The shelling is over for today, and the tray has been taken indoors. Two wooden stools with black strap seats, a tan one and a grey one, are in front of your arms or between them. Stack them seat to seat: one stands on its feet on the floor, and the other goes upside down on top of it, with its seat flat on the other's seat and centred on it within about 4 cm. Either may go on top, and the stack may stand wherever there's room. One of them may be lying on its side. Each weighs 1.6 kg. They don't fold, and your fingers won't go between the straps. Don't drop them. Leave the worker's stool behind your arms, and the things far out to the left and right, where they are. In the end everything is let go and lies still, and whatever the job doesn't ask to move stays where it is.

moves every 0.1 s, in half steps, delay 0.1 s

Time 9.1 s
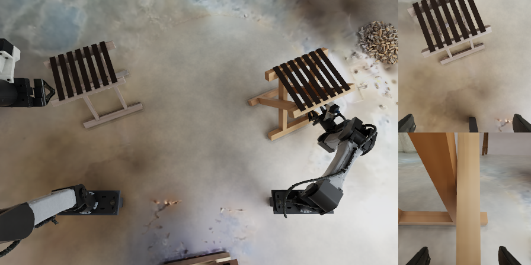C572 R645754369455504589589501545066 L394634319499587549600501501093

R499500528503508500500
R502500528503508500500
R498502527503506500500
R496502525503506500500
R496502525503508500500
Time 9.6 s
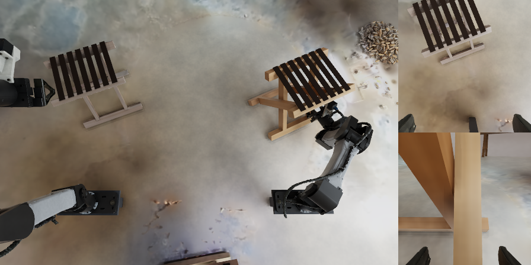C572 R643754373455503589589501545066 L394634319499587549600501501093

R496502525504508502500
R499502523503508500500
R502502517503506500500
R504500513501506499500
R505500511501506499500
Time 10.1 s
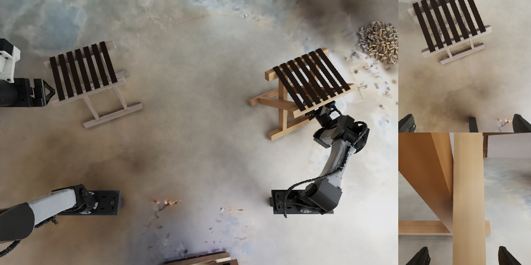C572 R642754375455502589590502545066 L394634319499587549600501501093

R505502509501506499500
R504502510501506499500
R503502509501506499500
R500502506
hold
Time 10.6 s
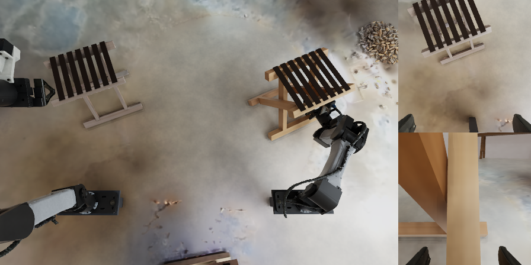C572 R643754376457501590590501543066 L394634319499587549600501501093

hold
hold
hold
hold
R501498499501500499460
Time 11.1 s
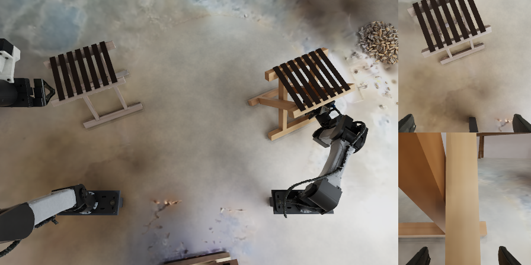C572 R643754377458501591591501542066 L394634319499587549600501501093

R501500499500500500460
R501500499500500500460
R501500499500500500474
R500500500500500500479
R501500499500500500479
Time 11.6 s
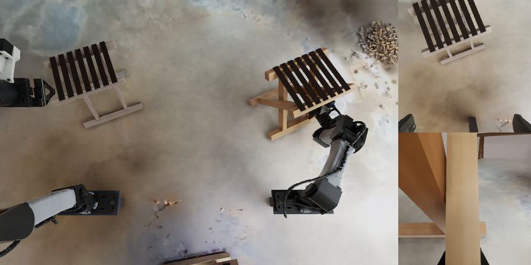C572 R643754377458501591591501542022 L394634319499587549600501501093

R501500499500500500479
R503490500
R503480503
R503464503501500501490
R505446506
R505428509
R508408514
R509388519504494504490
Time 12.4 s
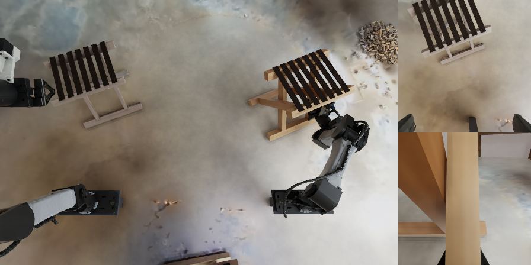C572 R642754374461503592592500539022 L394634319499587549600501501093

R511372523505492506490
R513374529508490506490
R515378533511488506490
R519380537514488506490
R519380537515488508490
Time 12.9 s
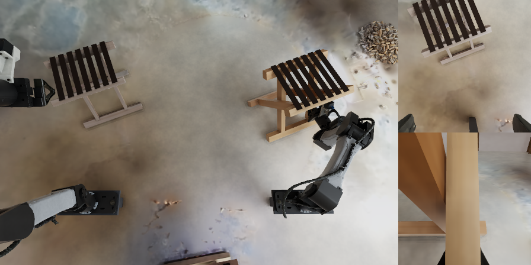C572 R641753372463508593593501537022 L394634319499587549600501501093

R519380537515488508490
R519380537515488508490
R519382537515490508490
R517384536515490508490
R517388533515492505490
R517398530516494502490
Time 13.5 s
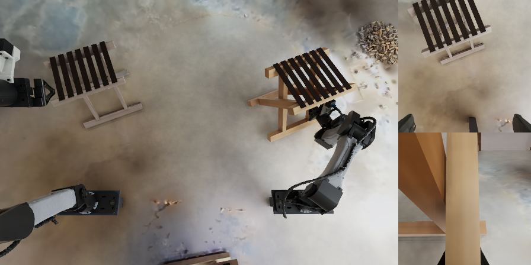C572 R641750373460507592592504539022 L394634319499587549600501501093

R518416525514498500490
R515444516511502500490
R511472509508506500490
R508490503506506500490
R508494503506506497490
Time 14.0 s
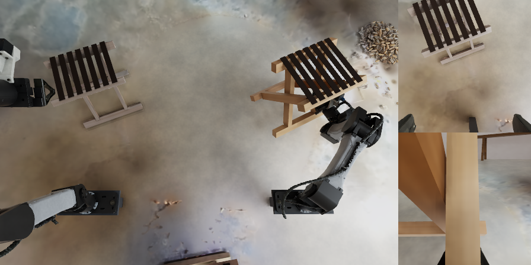C572 R642739377456502590590505544022 L394634319499587549600501501093

R508494503506506495490
R508494503507506493490
R507494502507506493490
R506482503507506493490
R504468502507504493490
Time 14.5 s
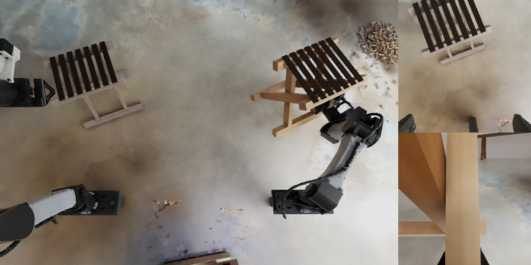C572 R643739377457502590590506543022 L394634319499587549600501501093

R493450504507500487490
R483430511508496485490
R467406523511490473490
R456392535512486466490
R445394538511484465490
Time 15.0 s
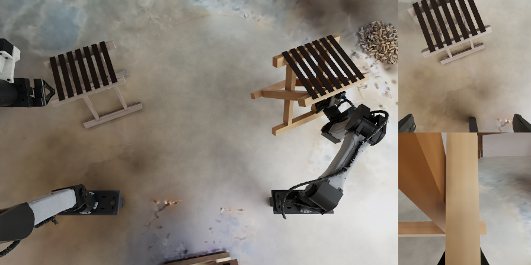C572 R641733377459504591591504541022 L394634319499587549600501501093

R437414535502482468490
R435440528492486474490
R440462521486488480490
R443472518482492484490
R447472517481496485490
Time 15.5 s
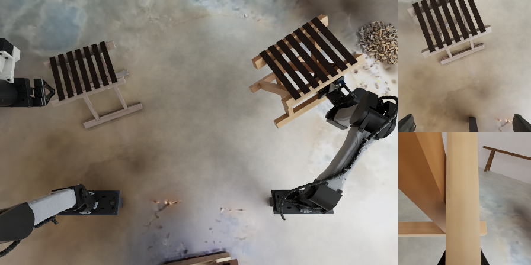C572 R630711385451504587584475548022 L394634319499587549600501501093

R448466518479498484490
R447456520484498483490
R444446519485496481490
R440442515488494481490
R437438512489492480490
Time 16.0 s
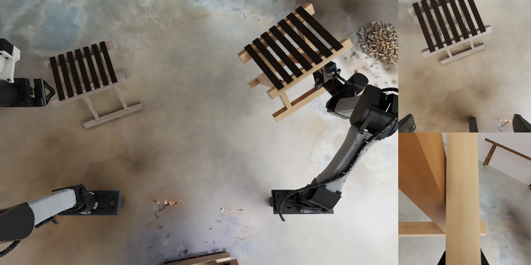C572 R622701390455514588581464546022 L394634319499587549600501501093

R435436509491492478490
R432430509494492476490
R429424509495492474490
R426416509498492472490
R425410510501492472490
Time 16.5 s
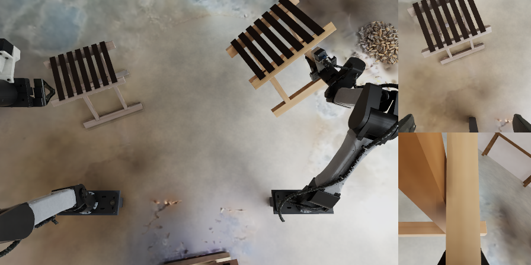C572 R613692394463526589576453545022 L394634319499587549600501501093

R422402510504494469490
R419396510505494468490
R415388512507496463490
R412380514507496461490
R406382514503496459490
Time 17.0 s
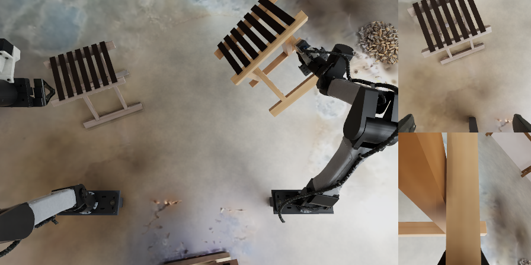C572 R602687395476542587567442546022 L394634319499587549600501501093

R406382517501496460490
R409392511498496463490
R415400509495496466490
R422416502491494470490
R426428498488494476490
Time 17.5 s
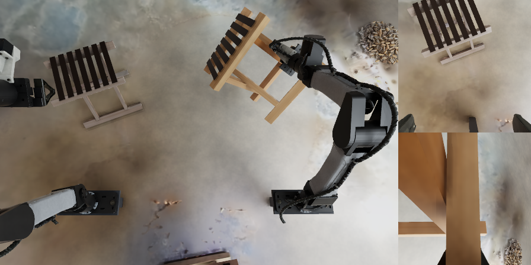C572 R586688391495565576553437557022 L394634319499587549600501501093

R429442492485492481490
R431460488481490485490
R433482484478490491490
R433504478472490493490
R433530472466490496490
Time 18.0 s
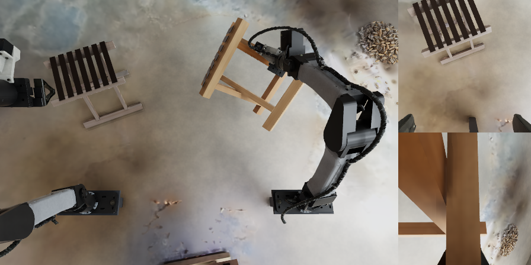C572 R577687385508577563545441567022 L394634319499587549600501501093

R435550463461490496490
R438562451456488497490
R440566442453486497490
R441566440452484499490
R441566437453484500490
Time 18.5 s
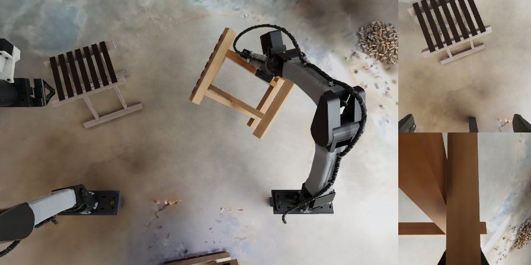C572 R568696378513587547547453575022 L394634319499587549600501501093

R440568436453484503490
R440570430452484504490
R440574425447482505490
R442578418443482507490
R441580408440480509490
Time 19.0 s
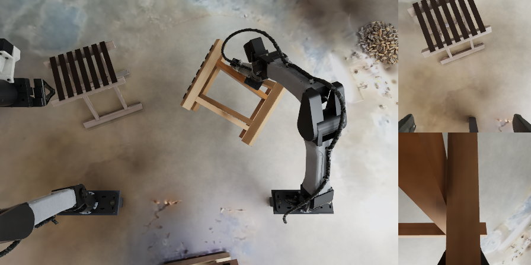C572 R560707373515593534550463578022 L394634319499587549600501501093

R442580401437480512490
R451562404442478511490
R452554402442476514490
R455546402444474514490
R458542405444474514490
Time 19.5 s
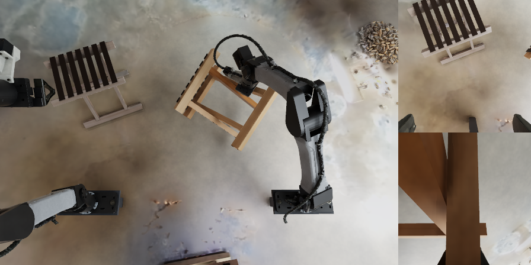C572 R554718369515596523554473579022 L394634319499587549600501501093

R459542404444474514490
R463538405446472512490
R466536403446472512490
R469532403443470512490
R469532403443470512490
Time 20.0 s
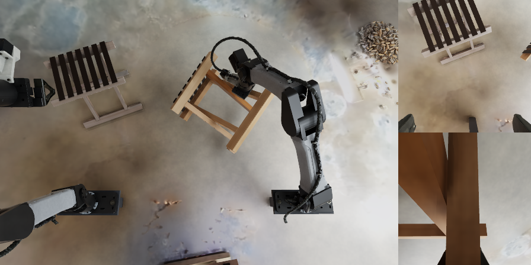C572 R551722367513597519557477579022 L394634319499587549600501501093

R471532401443470512490
R469530397444470514490
R471528396443470512490
R472524397444470514490
R475522400446470512490
